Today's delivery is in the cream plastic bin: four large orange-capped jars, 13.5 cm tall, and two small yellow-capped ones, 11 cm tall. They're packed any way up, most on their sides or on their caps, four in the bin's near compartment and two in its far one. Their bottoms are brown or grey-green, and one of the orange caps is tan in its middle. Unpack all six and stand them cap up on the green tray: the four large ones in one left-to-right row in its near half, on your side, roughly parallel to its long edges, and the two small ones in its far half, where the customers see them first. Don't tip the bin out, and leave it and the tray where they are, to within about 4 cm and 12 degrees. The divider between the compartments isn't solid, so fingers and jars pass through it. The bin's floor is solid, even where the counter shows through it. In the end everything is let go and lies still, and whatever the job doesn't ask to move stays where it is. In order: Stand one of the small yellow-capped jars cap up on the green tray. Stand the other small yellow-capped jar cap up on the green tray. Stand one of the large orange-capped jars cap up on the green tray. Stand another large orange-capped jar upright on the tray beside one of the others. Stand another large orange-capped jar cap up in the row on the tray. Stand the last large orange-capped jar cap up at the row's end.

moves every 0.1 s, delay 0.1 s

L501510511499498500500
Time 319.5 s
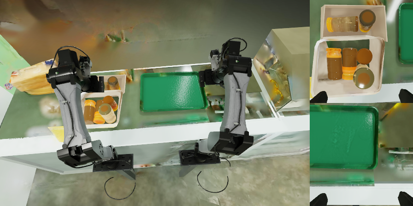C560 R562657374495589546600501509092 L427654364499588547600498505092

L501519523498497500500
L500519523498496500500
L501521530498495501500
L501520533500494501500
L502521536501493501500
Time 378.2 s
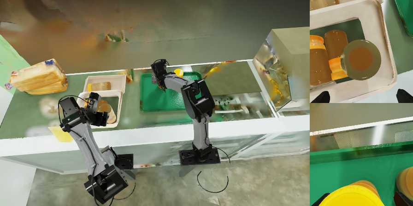C560 R509710421504573569600500494081 L428687345512580558598500480086

R498468482504501499500 L495510504
R501474488504502499500 L496509503
R502483489502502499500 L496508503
R502490488500502500500 L496508503
R501491487 L497508502
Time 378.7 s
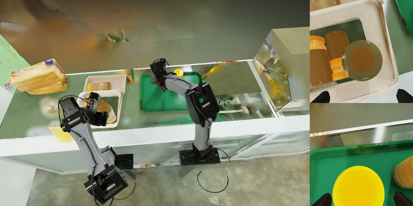C560 R508702416503571570600501495081 L428687346511580559598501480086

R499488488501501501500 L497509502
R498486490 L497509502
R498487490501500501500 L497509502
R498490492 L497509502
R499492494 L497509502
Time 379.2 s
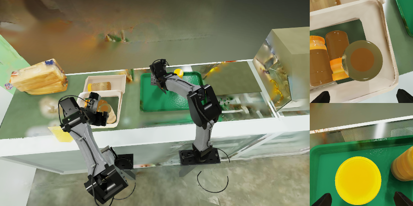C560 R508700413502572569600502495081 L428687346511580559598501480086

R498493496 L497507502
R498494498 L498504502
R499495502 L498501501
R499495502
R499495502
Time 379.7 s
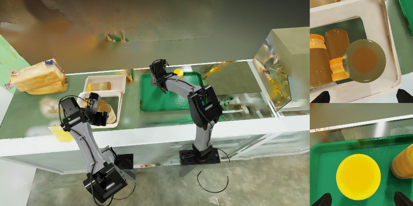C560 R508700412502573569600502495081 L427689346511581558598500481086

R499495502
R499495502
R499495502
R499495502
R499495502
R499495502
R499495502
R499496502
R499496502
R500496502
R499496502
R501492496500500505500 L502510505499500500500
R503488490499501510500 L503519510499499500500
R502483481496500517500 L503526515
R501485472492499521500 L502525519500497501500
R500491467488497523500 L499520521502496502500
R498496464486497525500 L498517522503496502500
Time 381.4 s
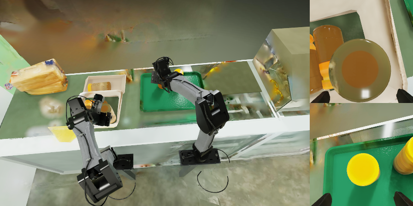C560 R508690407491571570598518495081 L429698349513583554598498480086

R495498462484496526500 L497514521504496502500
R493497461484495526500 L497512520504497502500
R493495461484495527506 L498510518504497502500
R492494460484495527506 L498508516503497501500
R492493460484495527507 L498507514503498501500
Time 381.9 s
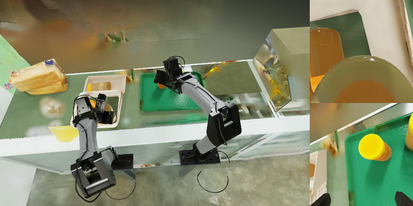C560 R508682396468573561589546493085 L430706355512583555598499481086

R491492460485494527500 L498507513503498501500
R491491460485494527500 L499501509503499501492
R491490460485494528500 L499495507503499501492
R490488460485493528500 L499493505503499501484
R490487460485493528500 L499494504503499501484
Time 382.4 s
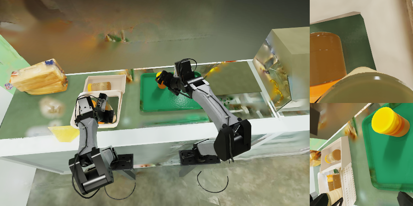C560 R508674383444565551571570488090 L429708358511582556598499482076

R490484462486493528500 L499494504502500501484
R491481464487492529500 L499494504502499501484
R492480464487492529500 L499494504502499501484
R492480464487492528500 L499494504502499501484
R491480464487492528500 L499494504502499501492
